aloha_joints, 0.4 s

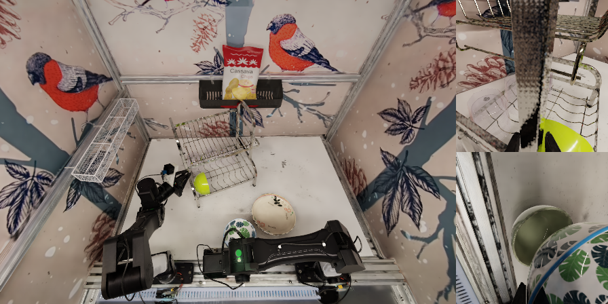R joints 94 105 92 -80 22 8, 44 24 154, 36 -3 -93, 93 -7 36, 6. L joints 12 73 23 42 51 5, 346 244 202, 77 -63 -10, -63 -78 2, 21. Camera -111 62 898, 64 0 -77, -1 -100 -1
[0.203, 1.272, 0.403, 0.731, 0.890, 0.092, 0.23, 1.633, 1.832, 1.598, -1.395, 0.376, 0.135, 0.06]

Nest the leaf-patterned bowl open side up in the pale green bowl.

[0.203, 1.272, 0.403, 0.731, 0.890, 0.092, 0.00, 1.630, 1.832, 1.605, -1.453, 0.397, 0.155, 0.00]
